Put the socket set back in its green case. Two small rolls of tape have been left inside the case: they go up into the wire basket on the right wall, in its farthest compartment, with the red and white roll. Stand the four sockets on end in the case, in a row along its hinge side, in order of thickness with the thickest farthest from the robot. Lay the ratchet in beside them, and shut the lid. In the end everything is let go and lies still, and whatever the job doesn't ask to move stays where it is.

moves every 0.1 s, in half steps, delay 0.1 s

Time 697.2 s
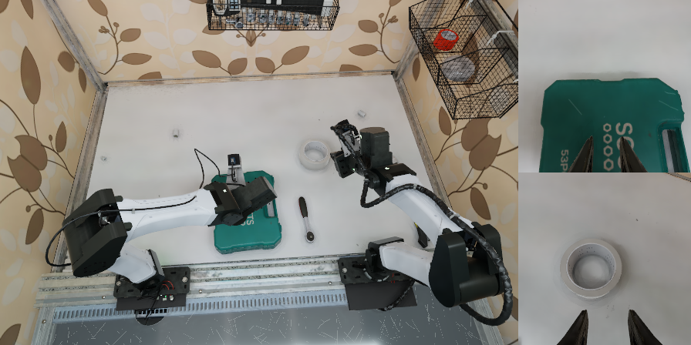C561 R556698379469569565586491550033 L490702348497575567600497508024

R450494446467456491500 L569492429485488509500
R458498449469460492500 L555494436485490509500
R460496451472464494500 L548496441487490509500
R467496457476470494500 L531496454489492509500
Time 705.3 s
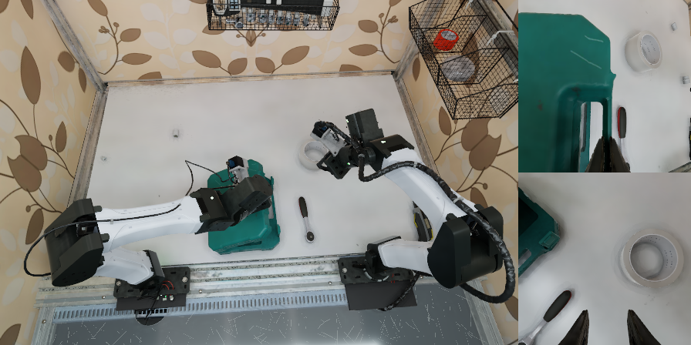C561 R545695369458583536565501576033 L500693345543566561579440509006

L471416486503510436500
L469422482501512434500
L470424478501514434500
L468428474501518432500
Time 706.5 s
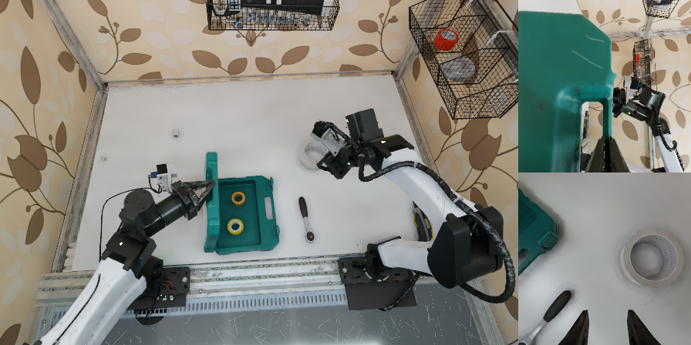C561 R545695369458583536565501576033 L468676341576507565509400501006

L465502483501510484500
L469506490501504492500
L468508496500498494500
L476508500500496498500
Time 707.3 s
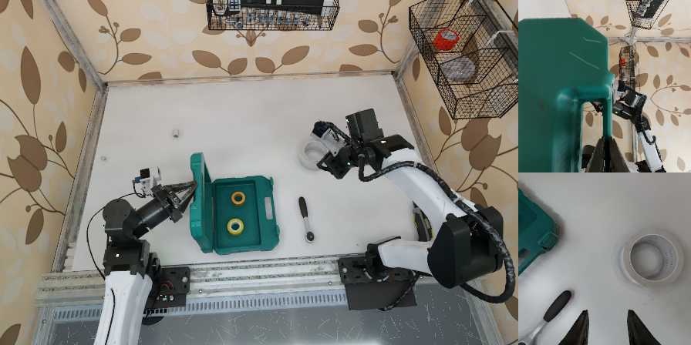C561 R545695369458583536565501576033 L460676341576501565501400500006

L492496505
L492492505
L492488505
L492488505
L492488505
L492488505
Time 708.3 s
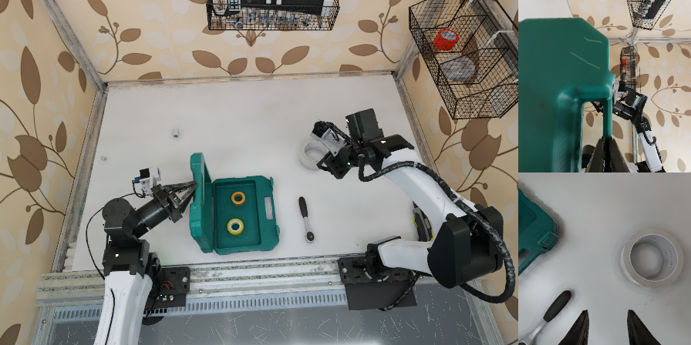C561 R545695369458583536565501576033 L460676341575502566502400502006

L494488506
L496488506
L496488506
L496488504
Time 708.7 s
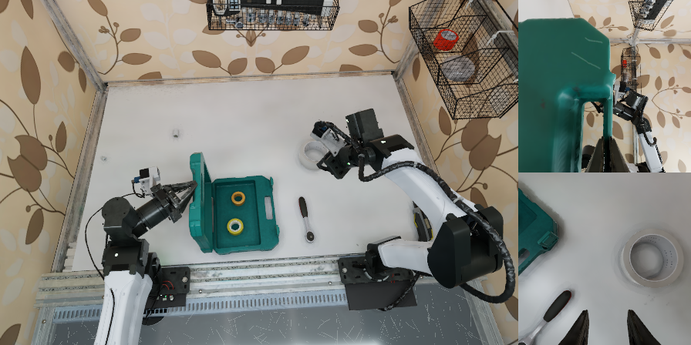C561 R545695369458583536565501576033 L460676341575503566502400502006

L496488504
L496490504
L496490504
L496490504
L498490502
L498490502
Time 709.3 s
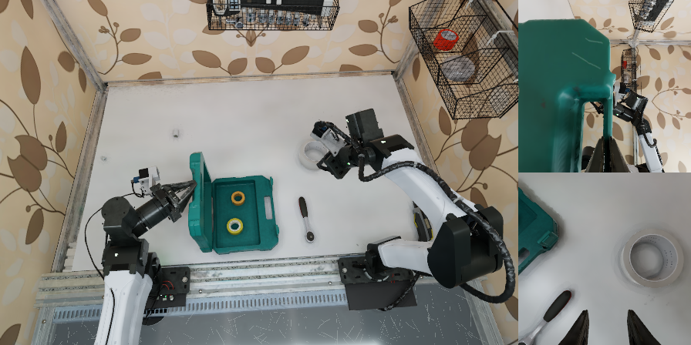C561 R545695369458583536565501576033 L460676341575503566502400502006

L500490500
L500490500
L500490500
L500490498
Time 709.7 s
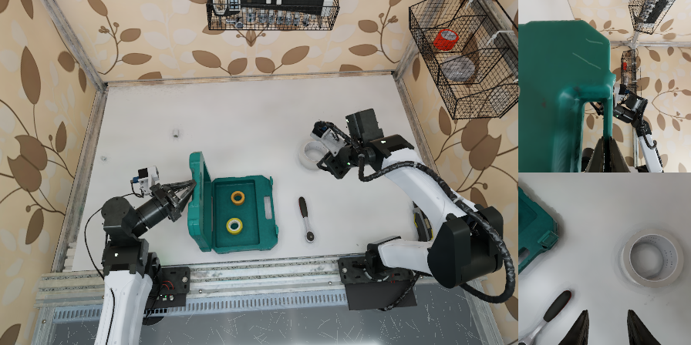C561 R545695369458583536565501576033 L459676341574503567502400503006

L502490498
L502490498
L502490498
L502490498504502498514
L502492496504502498514
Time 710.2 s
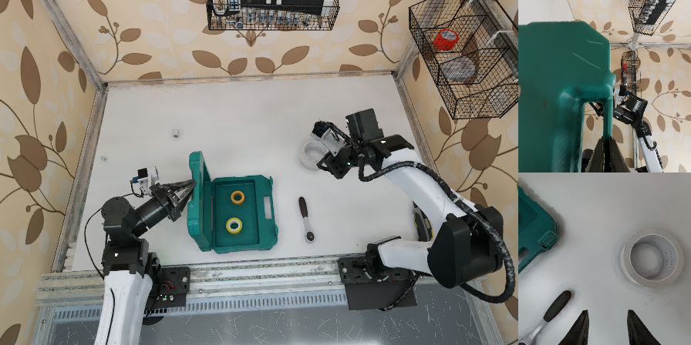C561 R545695369458583536565501576033 L459676342573503568501400503010

L504492494504504500509
L509502491500508502500
L509504491500508502500
L509504493500508502500
R484504495498502500500 L509508493500508502500
R469508490496504498500 L507512492500506502500
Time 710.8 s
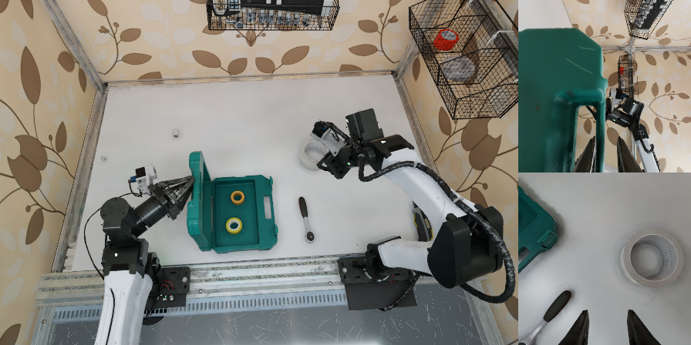C561 R545695369458583536566500576033 L458675342572501569501400501020

R443512480494506498500 L507512492500506502500
R430518477490510495500 L507512492500506502500
R412522471490518495500 L499512486500506500500
R402524471490524493500 L492512479500506500500
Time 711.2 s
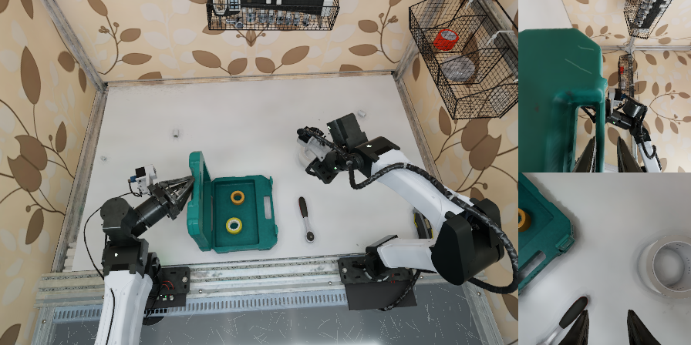C561 R533698363460586531564502577033 L458675342572501569501400501020

R392524470492528493500 L486512473498506500500
R390522474492532493500 L486512471498508500500
R391522476494536494500 L490524467490514499500
R392522474496538496500 L495534465482516497500
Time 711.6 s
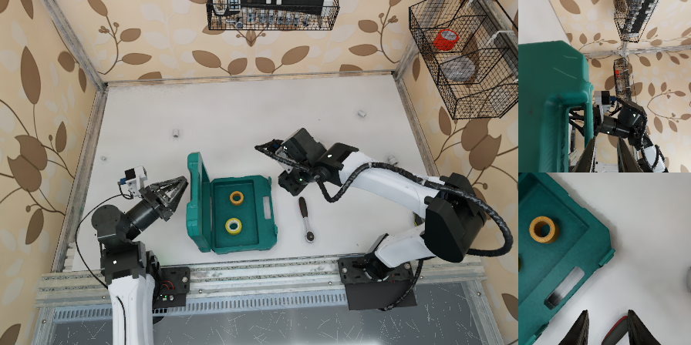C561 R513703355466590528567502574033 L453671340569497573504400492020

R398524470498536496500 L498542480482514501500
R404524471500534496500 L501546492482512505500
R418522476500532496500 L495554514483506513500
R431520479500530496500 L484560529483500519500
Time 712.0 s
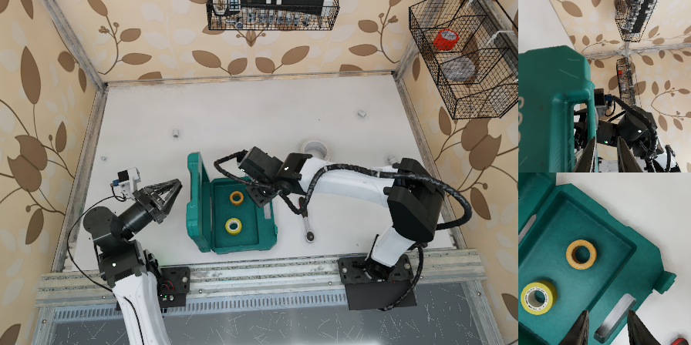C561 R494707349471591530575502567033 L450672339569501572509401493020

R453518482500526494500 L470568546484494529508
R467518484501522492500 L462572557487488539508
R485516489501518492500 L455576563488486547508
R497514492501514492500 L455578565488488551500
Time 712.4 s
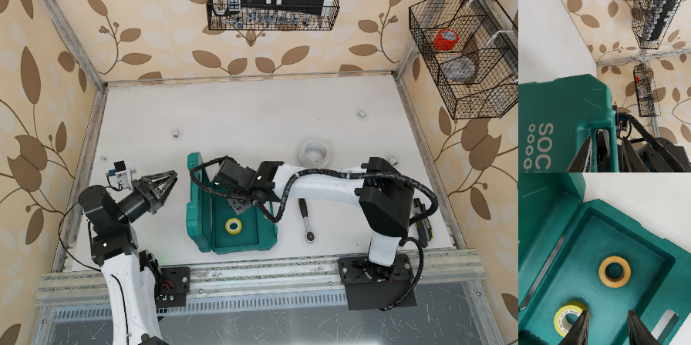C561 R484709346473591532580502560033 L444677349563515577526403497029

R508512497501512492500 L459578565488490553505
R512510499503508492500 L463578563488490555500
R512508501503506492500 L469576562488492555506
R512508499503504492500 L471570562490492557500
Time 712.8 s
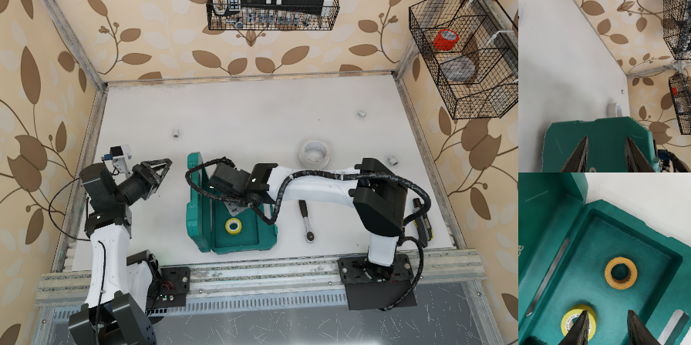C561 R483709346474591533582502558033 L437685361552532579550413503035

R512510499501504492500 L473568564490492557506
R512510499501504492500 L475568564488492559500
R510508499501502492500 L477568562488492559505
R508504501 L479568563488492559500
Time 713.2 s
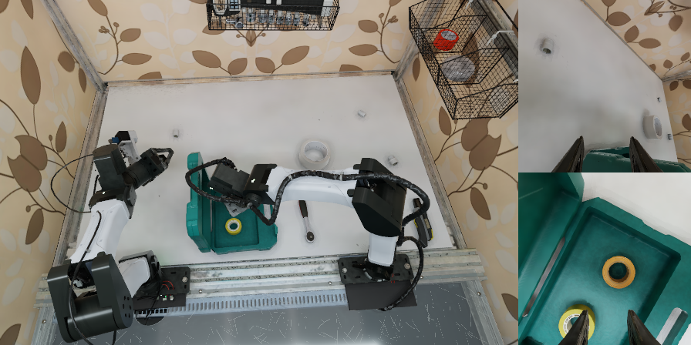C561 R484710345477591533582500557033 L434691374537547580572431507042

R504500500 L480570559486492559500
L480572557486492559500
L478572556486494559500
L478572555486496559500
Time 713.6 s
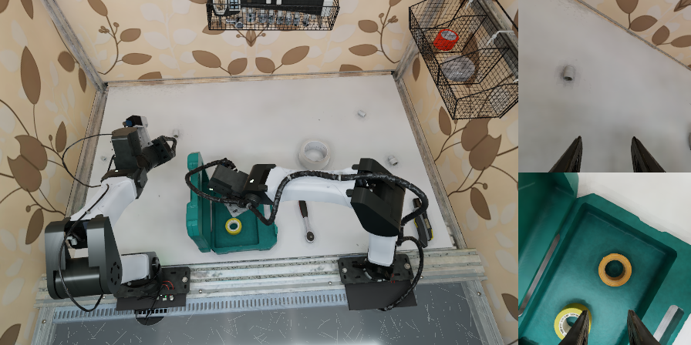C561 R485710345479592534583498556033 L432696387520556580588454510044

L478572551484498557500
L479570545484500555500
L479566537484500551500
L482564527483502545500
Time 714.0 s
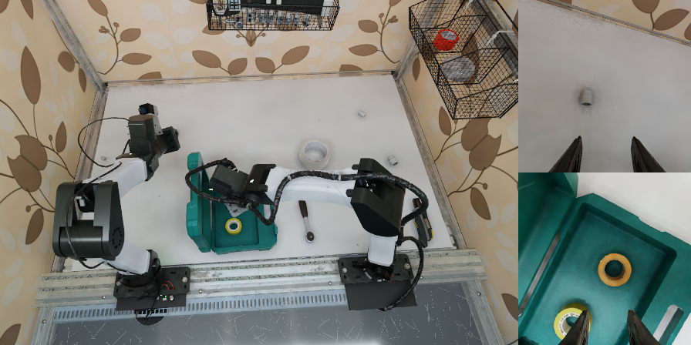C561 R485710345479592534583498556033 L429702399504560580597478512044

L487560515483502539500
L489558507482502533500
L494556496482502525500
L499552490481502517500
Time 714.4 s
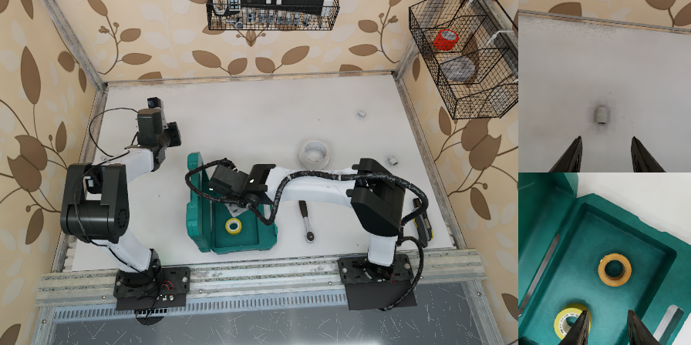C561 R485710345479592534583498556033 L427704405494560580599494512044

L501550480481502511500
L506548478481502507500
L508550475482504505500
L510552475482504503500
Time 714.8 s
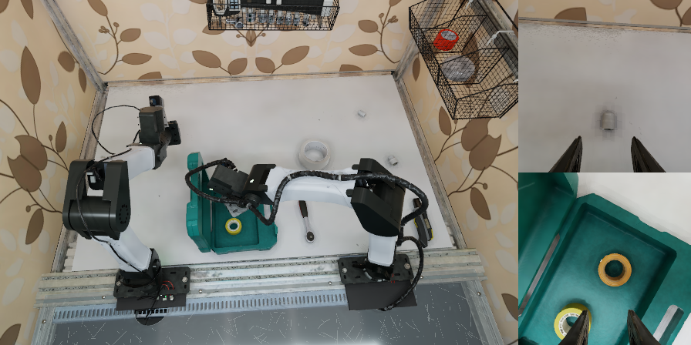C561 R485710345479592534583498556033 L426704406491559580599498513044

L510552473480504502500
L510554473480504501500
L510550473480502501500
L506542474484502501500
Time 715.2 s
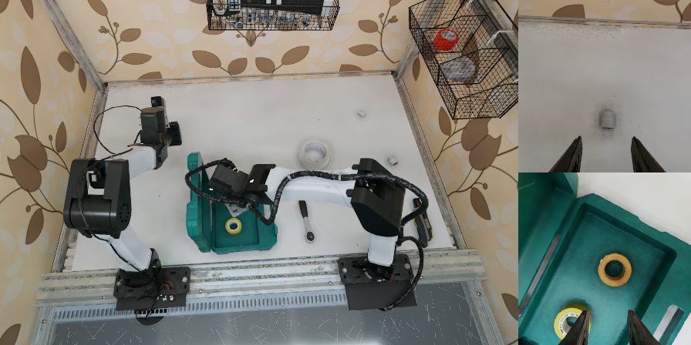C561 R485710345479592534583498556033 L427706405491561578599499512044

L504532478488502501500
L499520484492500499500
L499512490
L500504496
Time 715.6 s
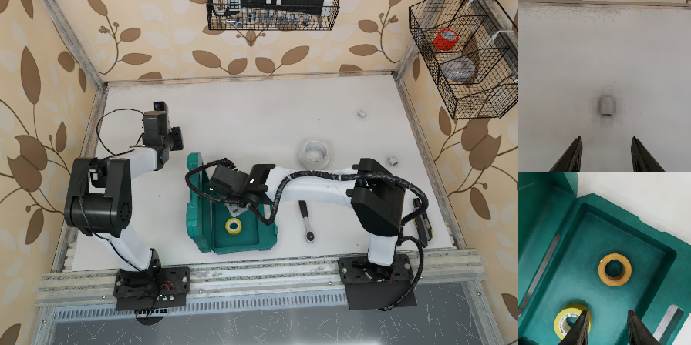C561 R485710345479592534583498556033 L427710403492565575599500511044

hold
hold
hold
hold
R485520515500500500488
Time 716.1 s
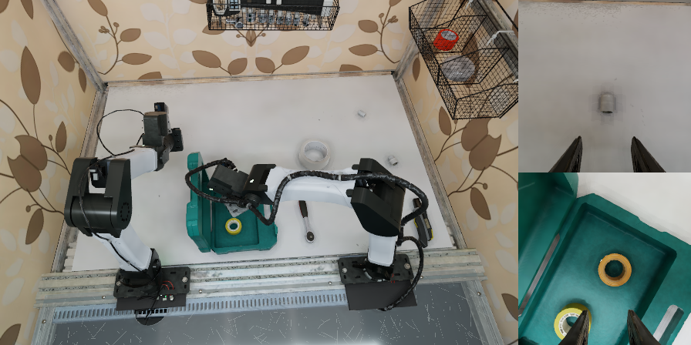C561 R485710345479592534583498556033 L427710402492566575599500511044

R474534526500500500488
R465546534500500502493
R469542534
R474528532
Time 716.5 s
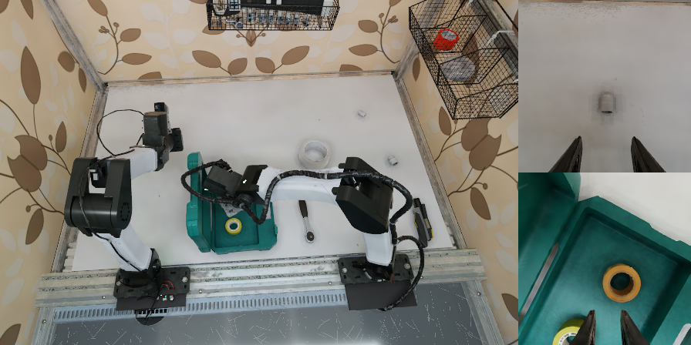C561 R481717348480592533583497556021 L427710402492566575599500511044

R478510522
R485510515
R491514509
R493520508
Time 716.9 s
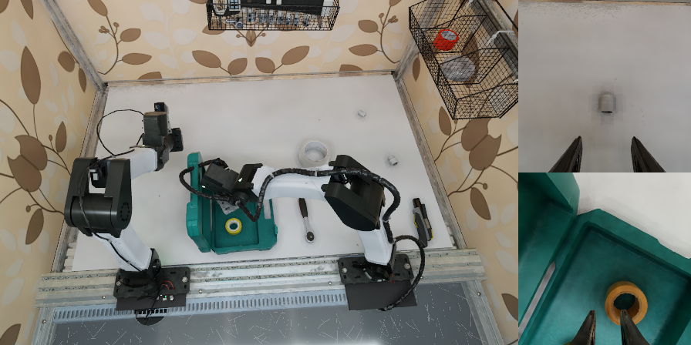C561 R479719351478591534583499556021 L427710402492566575599500511044

R497524508
R502522506
R504522504
R506526502
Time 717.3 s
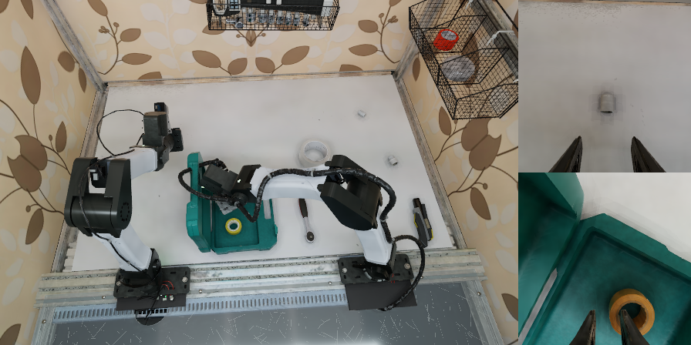C561 R477720352477591534583500556021 L427710402492566575599500511044

R508530503
R512528501
R512524501
R512520499
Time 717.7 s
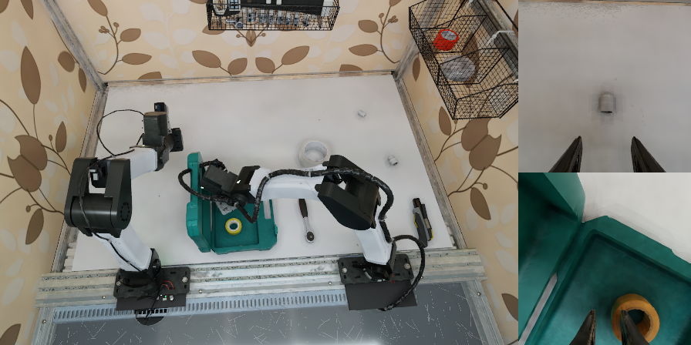C561 R477722352476591535583500556021 L427710402492566575599500511044

R514520499
R514520499
R514520499
R516518499498500494500
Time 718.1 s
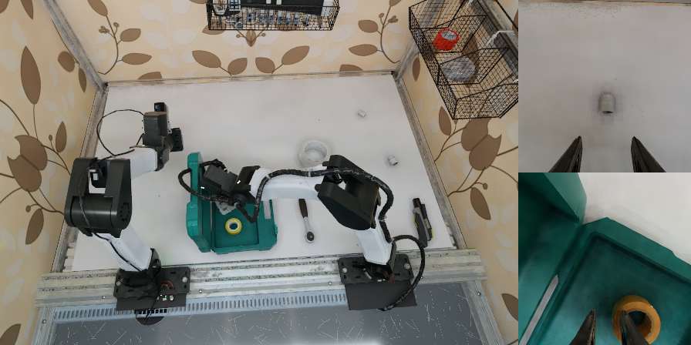C561 R476722352475590535582500557021 L427710403492566575599500511044

R516518497496500494500
R516518497496500494500
R516518497496500494500
R518518497496500494500
R518518495497500492500
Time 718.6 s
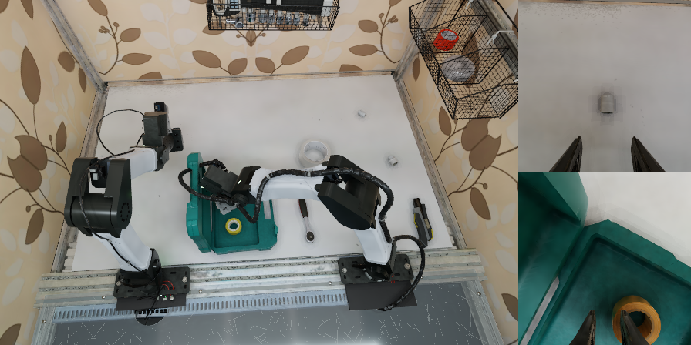C561 R476722352475590535582501557021 L427710403492566575599500511044

R518518495497502492500
R518510497495502492500
R518502497497502492500
R518492497497502492500
R518484499497502492500
R516484499496502494500
R514484499496502494500
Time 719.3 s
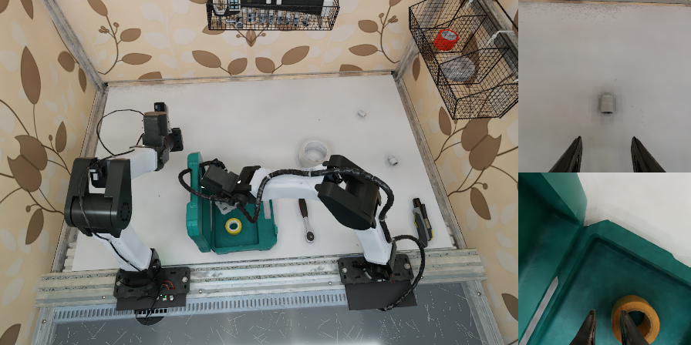C561 R478722352478591534582499557021 L427710403492566575599500511044

R504482500
R496478500
R490476501
R488476503
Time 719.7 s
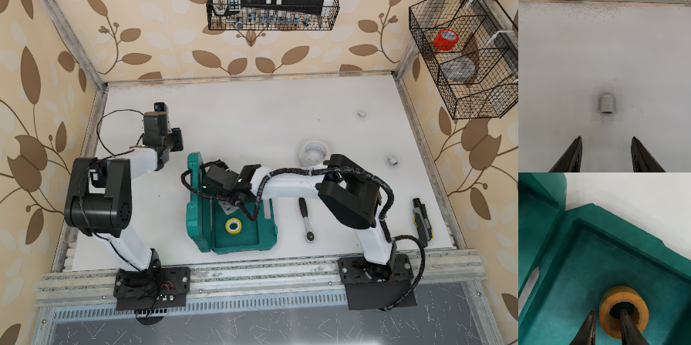C561 R480723352481592533582497557021 L427710403492566575599500511044

R488476503502500506500
R490482501
R494486500
R496488500
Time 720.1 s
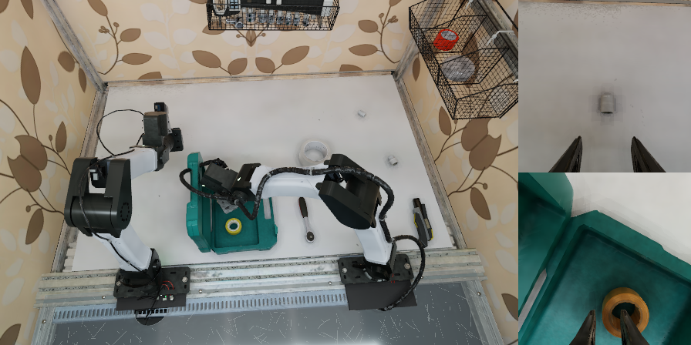C561 R479722352480592533582498557021 L427710403492566575599500511044

R496488500
R496490500
R496490500
R498490500
R498490502
R498492502
hold
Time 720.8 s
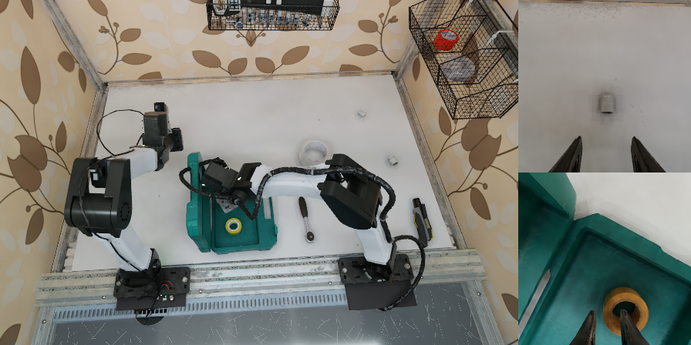C561 R478720352478592533582499557021 L427710403492566575599500511044

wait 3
R500506502
R502510502
R502514502
R502518502
R504522502
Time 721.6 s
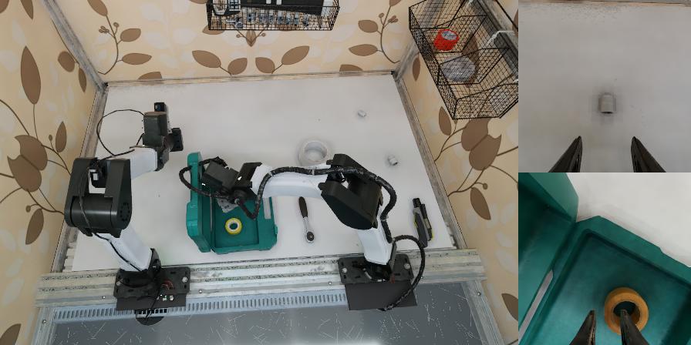C561 R478720352478591534582499557021 L427710403492566575599500511044

R506526500
R508530501
R508530501
R508532501
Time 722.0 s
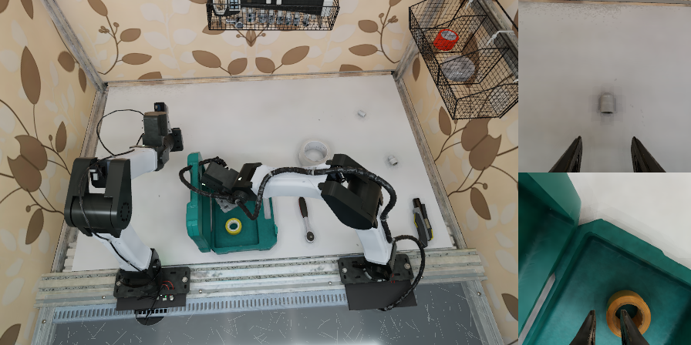C561 R477720353476591534582500557021 L427710403492566575599500511044

R510534499
R512534499
R512534499498500494500
R510530499
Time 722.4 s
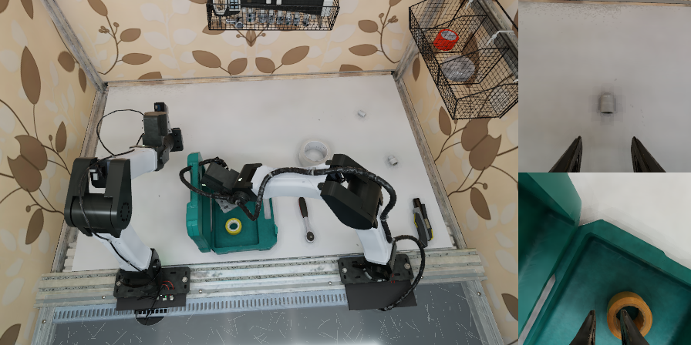C561 R477720353476591534582500557021 L427710403492566575599500511044

R510530499
R510528499498500494500
R508524501
R506520500
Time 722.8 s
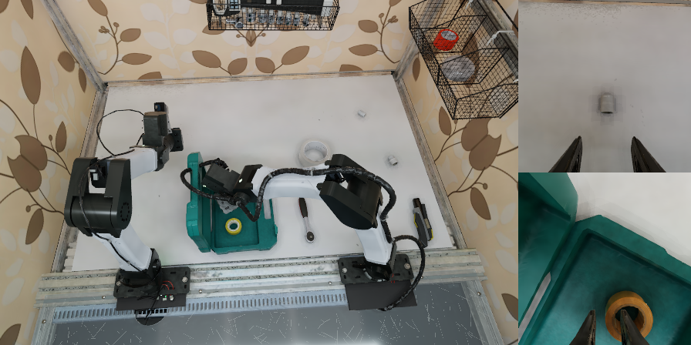C561 R478723352477591534582500557021 L427710403492566575599500511044

R504512502
R504510500
R504510500
R506510498
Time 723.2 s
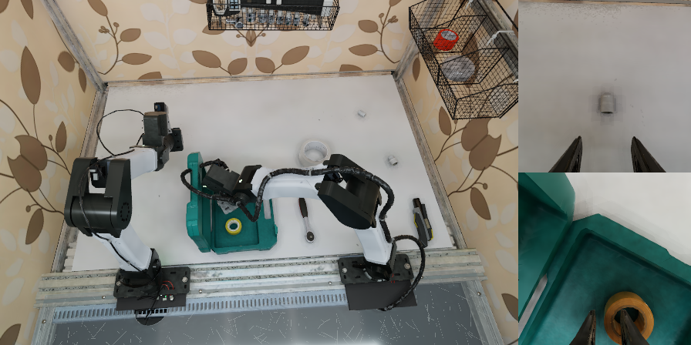C561 R478723353477591534582500557021 L427710403492566575599500511044

R506510498
R506510498
R506510498
R506508498
R506508496
R506508498
R506508498
R506508498498500496495
R506508498498500496495
R504508496498500498492
R504508494496500498493
R503508492496498498494
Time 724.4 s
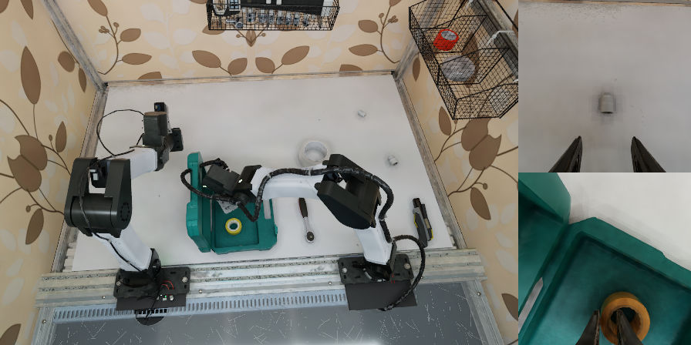C561 R478723354477590536583498556013 L427710403492566575599500511044

R505508492496498498495
R505508492496498498495
R505508492494498498495
R505508492496500498495
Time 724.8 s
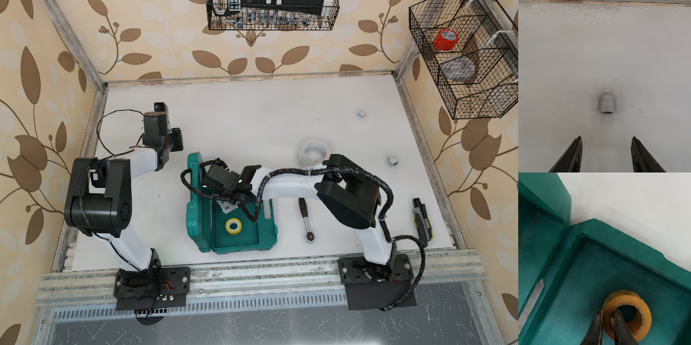C561 R478723354477590536583498556010 L427710403492566575599500511044

R507490490496500498506
R509474487
R511458483
R511440481
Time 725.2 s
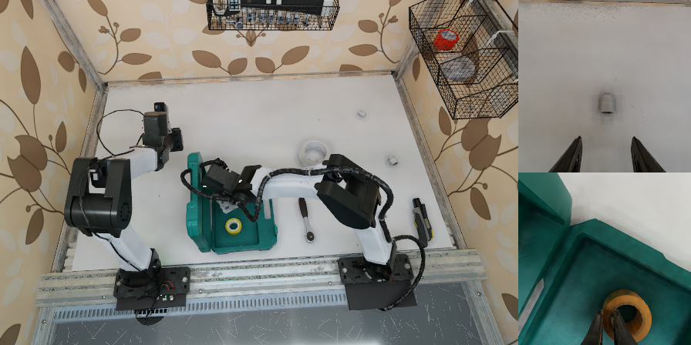C561 R478723354478591536583498556009 L427710403492566575599500511044

R523422492500506502500
R530406504503512508500
R539380521509520519500
R540360535514526527500
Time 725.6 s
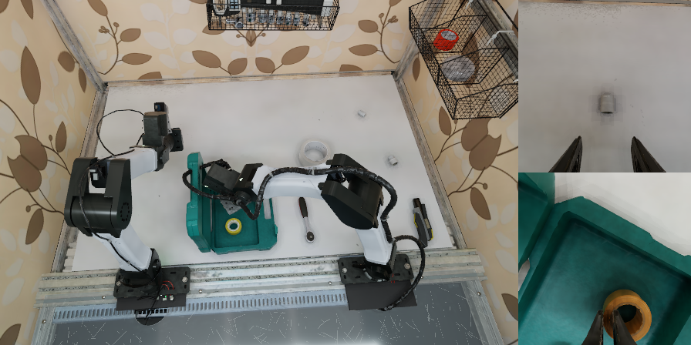C561 R484720352484593533583495555008 L427710403492566575599500511044

R552344554520534534500
R559338565525538536500
R571340571528542534500
R579342574530542534500
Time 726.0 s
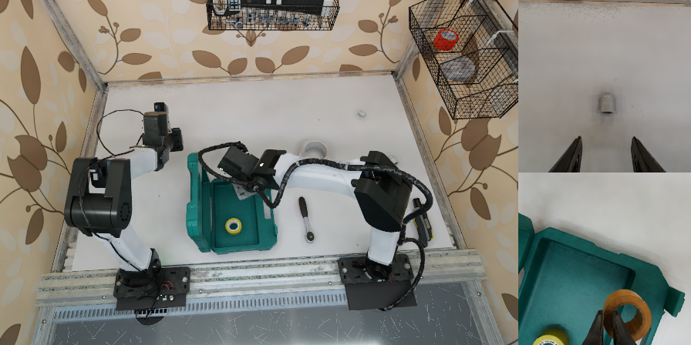C561 R494705360480589541591502541008 L427710403492566575599500511044

R583346574530544534500
R589348573530544532500
R589350573532544532500
R593350571532542532500
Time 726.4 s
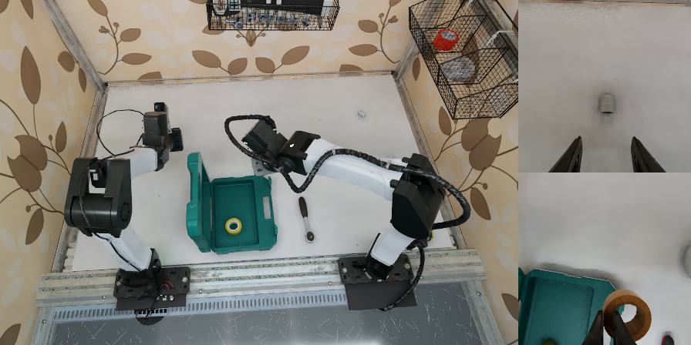C561 R507690371481583552597509521008 L427710403492566575599500511044

R593348571534542533500
R595344569536542533500
R595340569538542533500
R593332569540542535500
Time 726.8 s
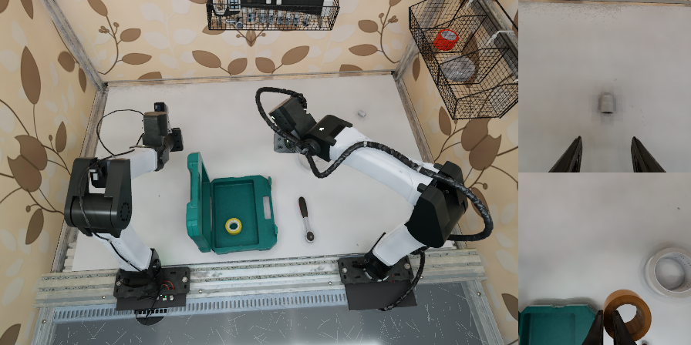C561 R522679382486577562599516502008 L427710403492566575599500511044

R595326569541544535500
R595326565543544535500
R598328561544544533500
R602328558544542531500
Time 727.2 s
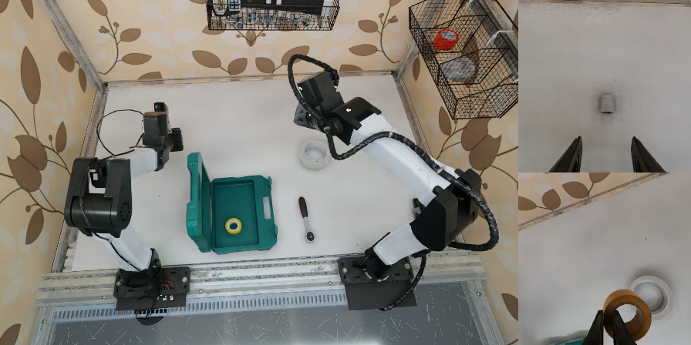C561 R537665395494569572595526483008 L427710403492566575599500511044

R602324558546542531500
R604326556546544530500
R602334554546544530500
R600344554544544527500
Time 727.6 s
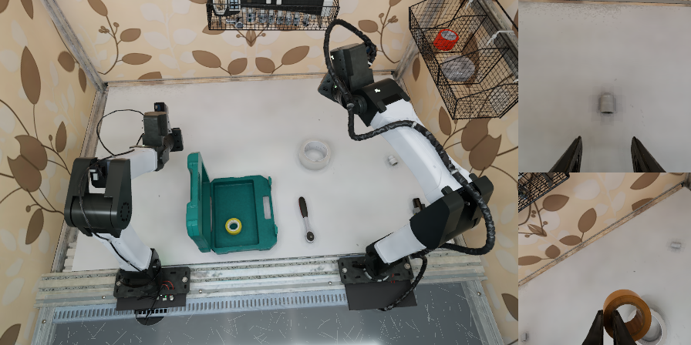C561 R553648406503558581586540468008 L427710403492566575599500511044

R602350554542544527500
R604348552544544525500
R609346548546544526500
R611350542546544524500
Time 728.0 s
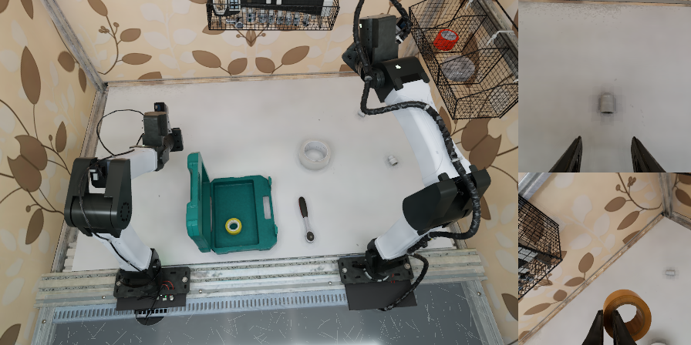C561 R569636418517549586574551456008 L427710403492566575599500511044

R613354541546544524500
R614358537546544524500
R612370530547542522500
R610382524545542519500
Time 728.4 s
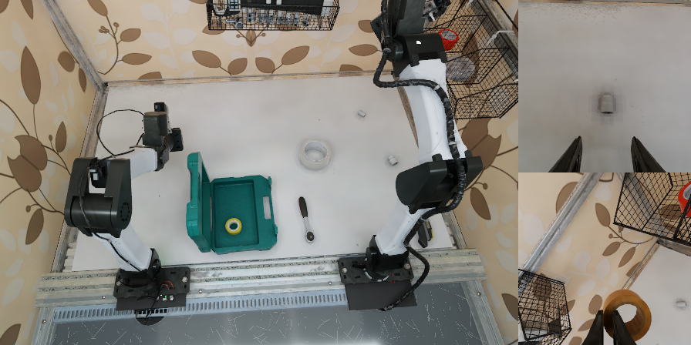C561 R587624430531539587558564450008 L427710403492566575599500511044

R599396515541538517500
R589400511541534515500
R570408499537528511500
R559412490535524509500
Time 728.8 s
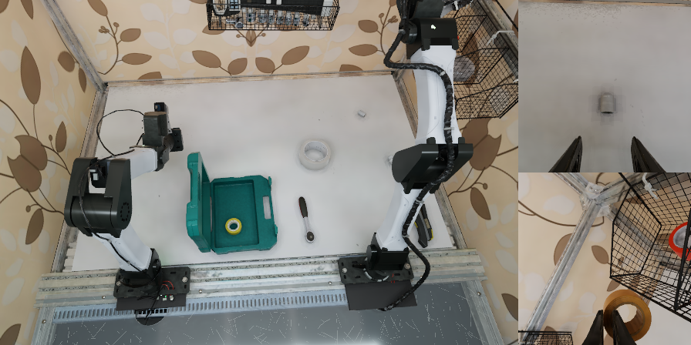C561 R602621438543533584545573448008 L427710403492566575599500511044

R540414481532518506500
R528416476530514504500
R516418471526510504500
R510420469524508502500
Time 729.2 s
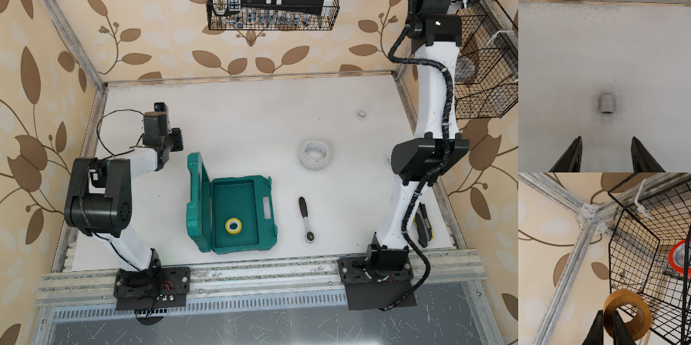C561 R607620440547531582541575448008 L427710403492566575599500511044

R506422468524506502500
R507426466522506502500
R506426468522506502500
R504426468522506500500
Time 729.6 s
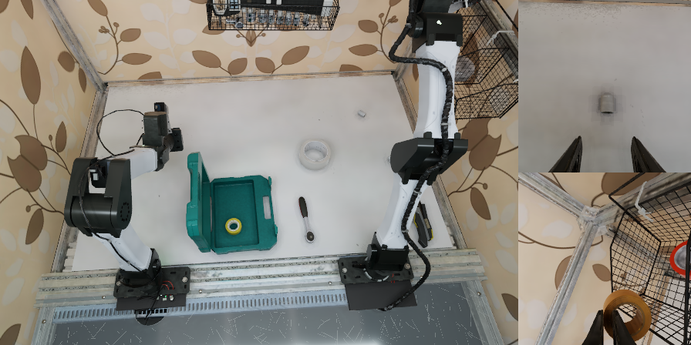C561 R607619440548530583540576449008 L427710403492566575599500511044

R504432470520506499500
R502446476516504499500
R500450478516502499500
R498454480514500499500
